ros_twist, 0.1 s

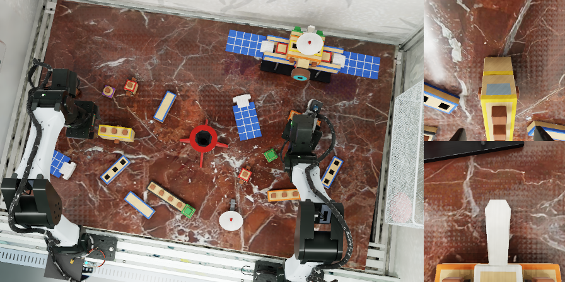R 460 -293 31, 68 -17 -71, -24 -97 0, 37. L 336 306 103, 0 -25 -97, 100 3 -1, 47. Camera 126 -62 1361, 17 3 -98, 15 -99 0

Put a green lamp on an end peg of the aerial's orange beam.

right_twist: {linear: {x: -0.086, y: 0.035, z: 0.011}, angular: {x: 0.01, y: 0.13, z: 0.03}}
right_gripper: {position: 0.046}
left_twist: {linear: {x: 0.000, y: 0.000, z: 0.000}, angular: {x: 0.00, y: 0.00, z: 0.00}}
left_gripper: {position: 0.047}
